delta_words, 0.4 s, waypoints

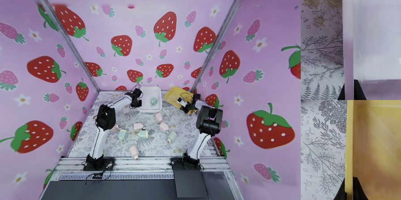R 308 746 507, -38 82 43, 65 -9 75, 7. L -127 752 541, 9 94 32, 100 -9 -2, 7. Camera 801, 0 77 64, 100 0 0

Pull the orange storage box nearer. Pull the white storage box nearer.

R left 11 up 5 near 5 tipnear 1 ccw 6 tipleft 2 close 7 L left 4 up 16 away 7 tipaway 4 tipright 1 close 7
